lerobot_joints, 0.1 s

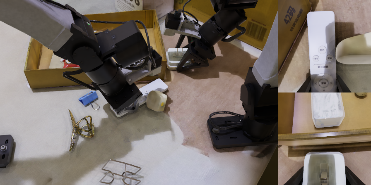R joints 3 93 38 -28 -38 -80, 238 -188 14, 5 62 -78, 100 -9 -1, 64. L joints -77 101 54 -21 -5 -14, 104 -43 14, 17 -32 -93, -89 -46 0, 39. Camera -328 -29 566, 64 -6 -77, -9 -100 -1
{"right_j1.pos": 2.7, "right_j2.pos": 93.1, "right_j3.pos": 37.8, "right_j4.pos": -28.3, "right_j5.pos": -37.7, "right_j6.pos": -80.1, "right_grip.pos": 69, "left_j1.pos": -76.5, "left_j2.pos": 101.3, "left_j3.pos": 53.6, "left_j4.pos": -20.8, "left_j5.pos": -4.5, "left_j6.pos": -13.7, "left_grip.pos": 42}

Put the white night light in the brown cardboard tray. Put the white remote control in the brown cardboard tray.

{"right_j1.pos": 2.9, "right_j2.pos": 93.5, "right_j3.pos": 37.9, "right_j4.pos": -28.7, "right_j5.pos": -36.6, "right_j6.pos": -80.0, "right_grip.pos": 63, "left_j1.pos": -76.8, "left_j2.pos": 97.4, "left_j3.pos": 53.1, "left_j4.pos": -26.9, "left_j5.pos": -4.5, "left_j6.pos": -14.0, "left_grip.pos": 36}
